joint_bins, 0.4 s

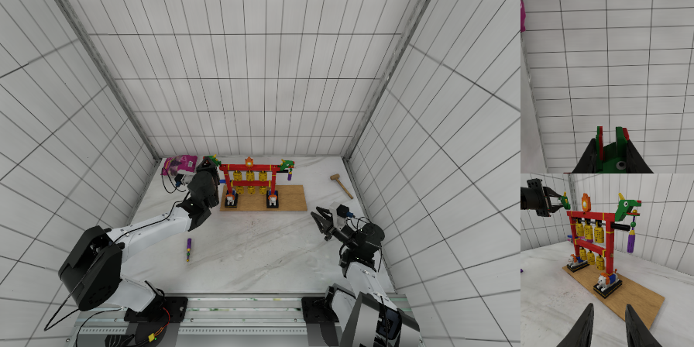R joints -27 61 11 46 -69 -3, 277 -265 184, 74 67 -4, 67 -74 -1, 30. L joints -35 91 57 36 -48 -89, 442 144 288, 98 22 0, 0 -2 100, 28. Camera -47 -62 794, 64 1 -77, 0 -100 -1

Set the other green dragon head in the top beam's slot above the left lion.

128 128 128 128 128 128 83 128 129 126 131 128 128 39
